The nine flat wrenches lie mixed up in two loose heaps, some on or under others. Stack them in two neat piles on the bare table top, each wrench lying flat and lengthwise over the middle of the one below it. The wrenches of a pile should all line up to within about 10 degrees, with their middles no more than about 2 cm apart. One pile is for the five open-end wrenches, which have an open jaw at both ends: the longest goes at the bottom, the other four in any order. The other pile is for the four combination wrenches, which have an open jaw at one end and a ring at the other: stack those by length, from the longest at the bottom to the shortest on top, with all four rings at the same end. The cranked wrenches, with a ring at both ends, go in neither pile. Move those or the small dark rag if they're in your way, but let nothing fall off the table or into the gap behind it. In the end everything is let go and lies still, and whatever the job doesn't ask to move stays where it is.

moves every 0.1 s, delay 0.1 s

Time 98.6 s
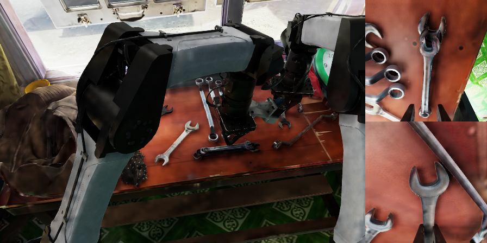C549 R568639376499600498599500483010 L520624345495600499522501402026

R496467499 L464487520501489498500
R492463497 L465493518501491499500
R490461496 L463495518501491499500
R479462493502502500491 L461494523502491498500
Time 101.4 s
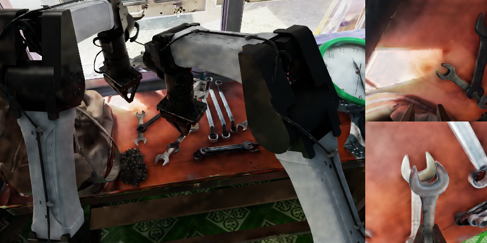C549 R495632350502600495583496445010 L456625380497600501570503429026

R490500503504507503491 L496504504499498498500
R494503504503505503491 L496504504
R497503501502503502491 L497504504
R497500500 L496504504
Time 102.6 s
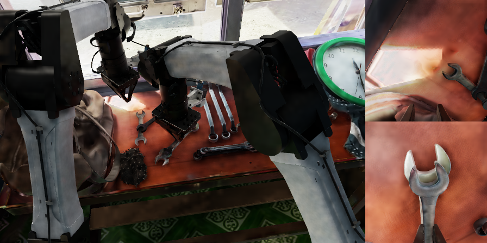C549 R493636351500600498579499439010 L455625381498600501571502430026

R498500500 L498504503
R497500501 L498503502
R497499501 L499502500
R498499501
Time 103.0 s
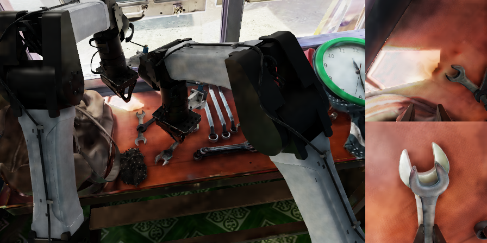C549 R493637350500600498579498439010 L454626382499600500572501431026

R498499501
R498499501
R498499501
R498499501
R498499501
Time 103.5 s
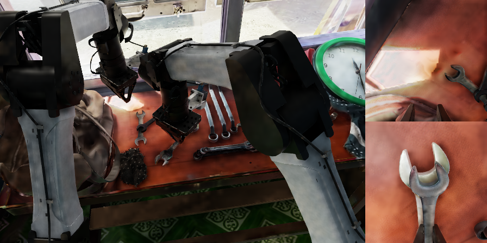C549 R493637350500600498579499439010 L454626382500600500572500431026

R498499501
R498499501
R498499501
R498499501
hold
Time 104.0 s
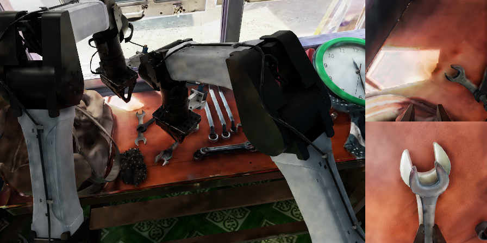C549 R493637350499600498579500439010 L454626382500600500572500431026

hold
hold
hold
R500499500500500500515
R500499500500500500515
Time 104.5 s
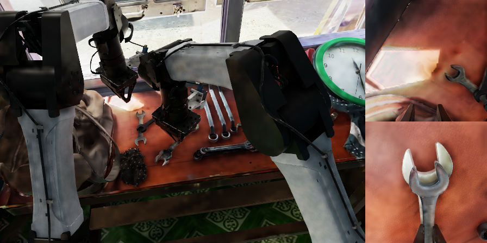C549 R492637350499600499579500439011 L454626382500600500572500431026

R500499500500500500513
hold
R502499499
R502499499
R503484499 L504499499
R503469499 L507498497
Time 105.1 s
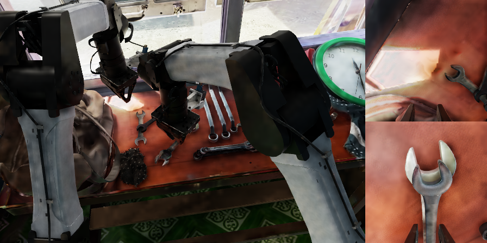C549 R492637350499600499579500439023 L454626382500600500572500431026

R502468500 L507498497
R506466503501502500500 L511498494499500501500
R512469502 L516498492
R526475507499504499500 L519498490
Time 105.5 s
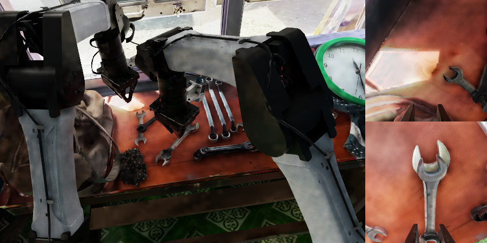C549 R492629350498600499579501439023 L456626382500600500572500431026

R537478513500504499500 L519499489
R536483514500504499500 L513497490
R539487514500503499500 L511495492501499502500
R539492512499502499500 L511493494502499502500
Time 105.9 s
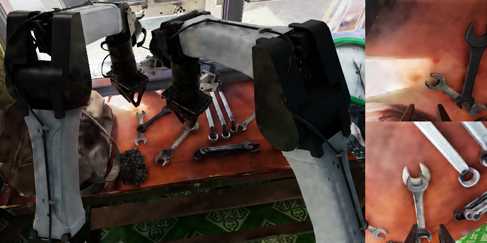C549 R500625354498600499576501435023 L461628379499600497572498430026

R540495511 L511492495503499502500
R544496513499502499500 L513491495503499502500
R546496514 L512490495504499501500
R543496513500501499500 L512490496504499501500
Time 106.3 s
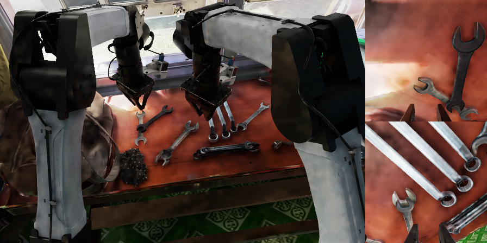C549 R512623359498600499574500433023 L465629377498600495572498430026

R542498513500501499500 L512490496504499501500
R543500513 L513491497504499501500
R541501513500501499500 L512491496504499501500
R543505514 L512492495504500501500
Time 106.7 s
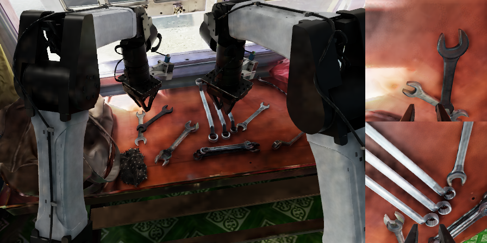C549 R524623364499600498572500431023 L469630375498600495572498431026

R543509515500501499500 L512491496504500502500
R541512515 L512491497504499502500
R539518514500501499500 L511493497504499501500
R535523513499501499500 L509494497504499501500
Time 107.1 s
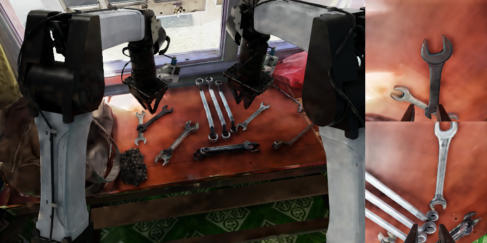C549 R538624369498600500570501429023 L474630373496600495572499430026

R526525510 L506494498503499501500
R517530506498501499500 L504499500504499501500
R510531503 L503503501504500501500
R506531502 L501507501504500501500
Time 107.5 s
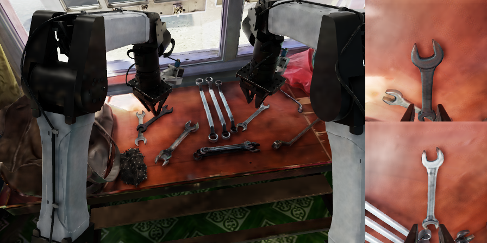C549 R544627371498600500569502428023 L475632372496600495572499431026

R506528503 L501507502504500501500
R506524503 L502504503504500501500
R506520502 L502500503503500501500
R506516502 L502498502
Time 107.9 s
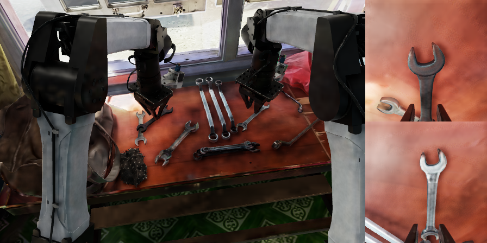C549 R544632371498600501569502428023 L475634372496600496572500431026

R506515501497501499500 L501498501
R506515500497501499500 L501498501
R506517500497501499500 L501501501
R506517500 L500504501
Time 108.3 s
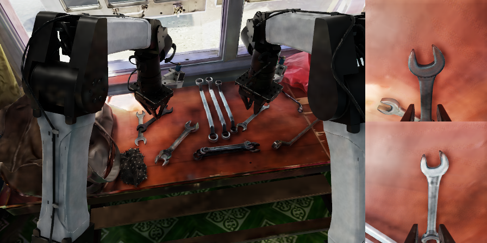C549 R544635371498600499569501428023 L476634373496600496572501431026

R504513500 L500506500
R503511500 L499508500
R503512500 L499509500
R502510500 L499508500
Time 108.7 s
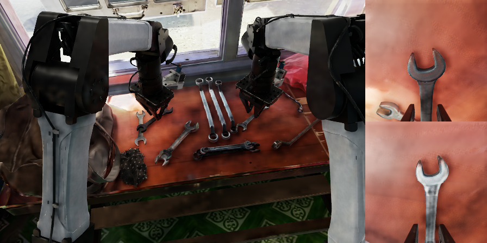C549 R544637371498600500569501428023 L476636373496600497572501431026

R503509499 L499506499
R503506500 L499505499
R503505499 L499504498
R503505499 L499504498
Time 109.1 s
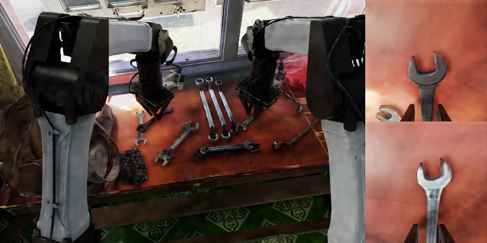C549 R544638371498600500569501428023 L476637373496600498572502431026

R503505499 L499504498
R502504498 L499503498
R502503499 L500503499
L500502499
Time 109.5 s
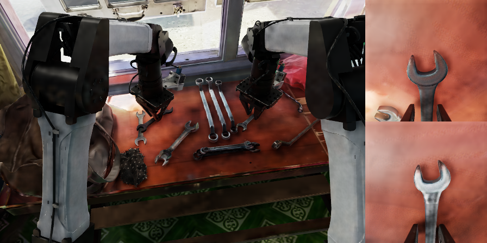C549 R545639371498600499569500427023 L475637373496600498572502431026

hold
hold
L500501499500500500474
L500501500500500500474
L500501500500500500488
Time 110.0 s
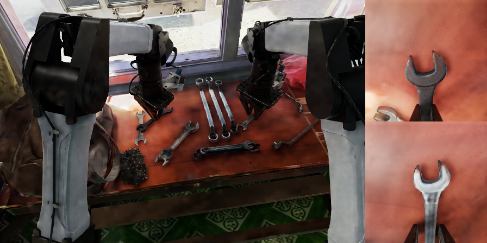C549 R545639371498600499569500427023 L476637373495600498572502431013

L500501500500500500488
L500501500500500500488
L500487500
L500474500
L503464496
L506455494
L515459482502498498490
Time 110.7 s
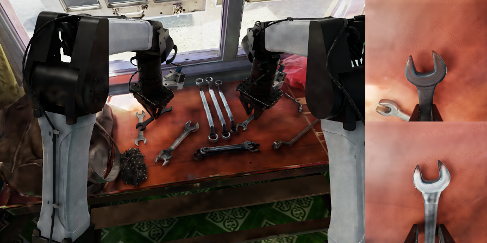C549 R545639371498600499569500427023 L476635372495600496572501431013

L521462472503497498490
L518468475503496497490
L520477472503495497490
L521484471502494497490
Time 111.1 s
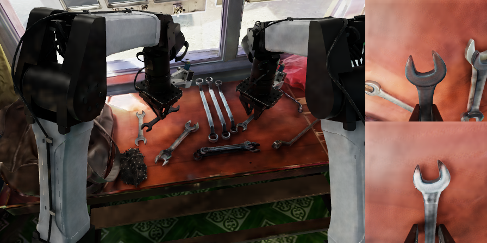C549 R545639371498600499569500428023 L482628365494600497572502431013

L522487470502494497490
L525487474504494495490
L525487479506493494490
L518488486506493494490
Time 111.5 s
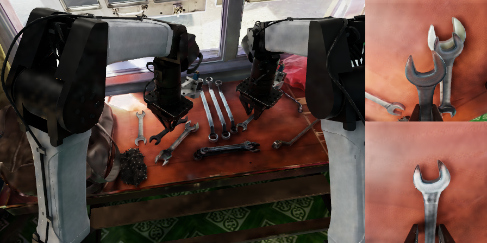C549 R545639371498600499569500428023 L488628354494600495575501433013

L512494495505494494490
L508499502505495495490
L506502504504497495490
L505501505504498496490
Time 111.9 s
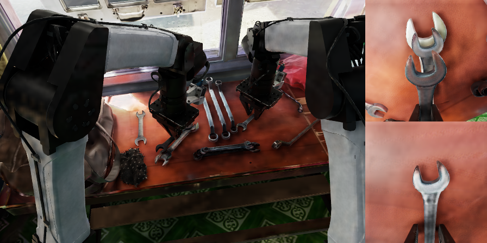C549 R545639371499600499569500428023 L491631350495600496578501437013

L505498505504498496490
L505495505503499496490
L504493504503499497490
L504492504502500497490
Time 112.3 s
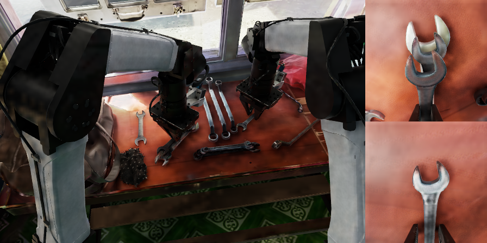C549 R545639371499600499569500428023 L491633351496600498578501438013

L503492503502500497490
L503492502502500497490
L503492502502500497490
L502495502
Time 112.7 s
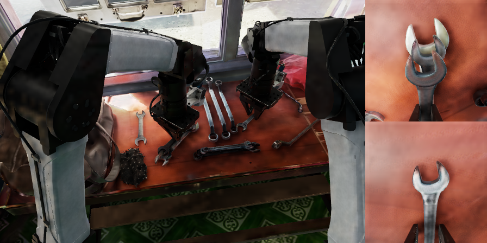C549 R545639371499600499569500428023 L491633351498600498578501438013

L501499502
L501502501
L500506500
L500508500
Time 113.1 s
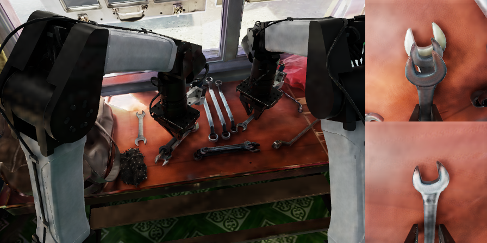C549 R545639371499600499569500428023 L492633351499600500579500438013

L500506501
L500504501
L500502501
L500502501
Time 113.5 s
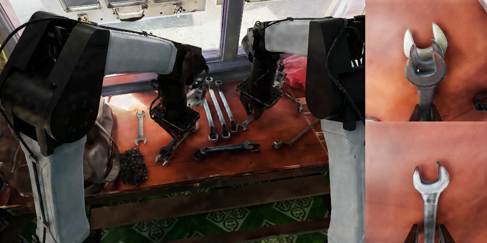C549 R545639371499600499569500428023 L492634351500600500579501438013

L499502500
L499502500
L499502499
L500502499
L500502499
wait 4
R499500499500500500477 L500501500499500501514
R499500500500500500477 L500501500499500501513
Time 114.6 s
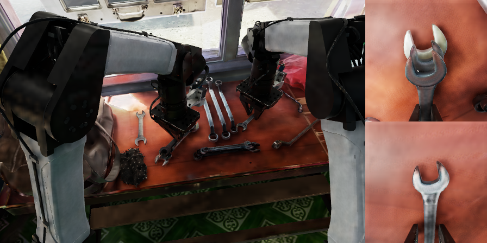C549 R545639371499600499569500428017 L492634351500600500579501438013

R499500499500500500490 L499501500499500501512
R499500499500500500490
R499500499500500501490
hold
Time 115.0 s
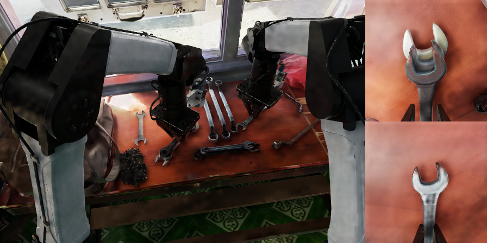C549 R545639371499600499569500427010 L492634351499600499579500438025

R499487499 L500482501501498500500
R498474499 L501465501501497500500
R494463497 L496460504501491500500
R489452498 L491461505501486499500
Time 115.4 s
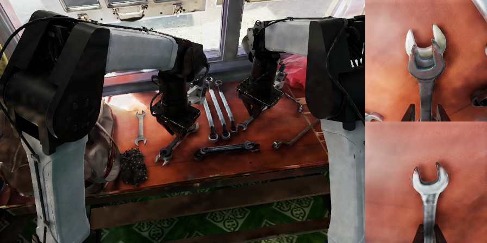C549 R546637371499600497569498428011 L493629352499600499580500439025

R475454493502499501490 L478471508501481500500
R465458487502498501490 L467479513501478500500
R464465485502497501490 L469484513501481500500
R460465486504497501490 L469487516502483499500
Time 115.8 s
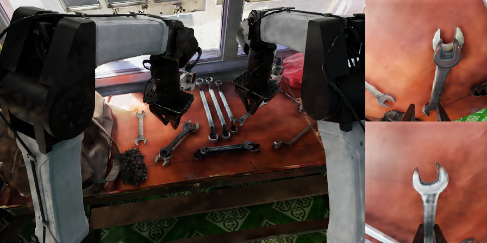C549 R541633369500600494570496429011 L487625355499600498588500453025

R460464487506499502490 L469490519503484499500
R461464488506499502490 L468492521503484499500
R457465485506499502490 L465495523502483499500
R455469483505499502490 L465499523501483499500
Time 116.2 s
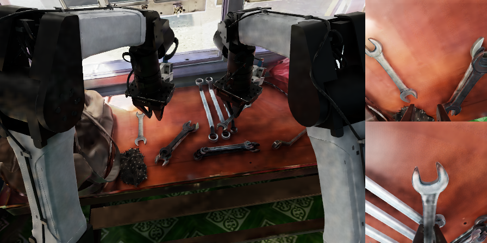C549 R527630364501600494573495432011 L476622362500600500595500470025

R458470484505499502490 L467503521500484500500
R458471484505499502490 L466506520500484500500
R457472484505499503490 L466506521500483500500
R459473486506500503490 L468505520500484500500
